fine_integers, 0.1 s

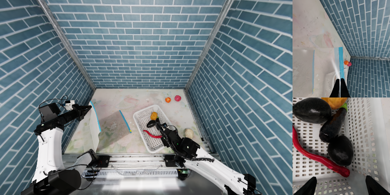R 151 -228 104, 57 7 -82, 40 -90 20, 77. L 286 325 285, 80 -45 -40, 24 -37 90, 3. Camera -57 -61 801, 64 -1 -77, -1 -100 1
15145,-22783,10369,28536,6932,9136,7704,28626,32522,28533,18868,8602,8084,296

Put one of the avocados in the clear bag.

16157,-22117,10333,28267,7213,10236,7662,28630,32517,28539,18878,8605,8089,0
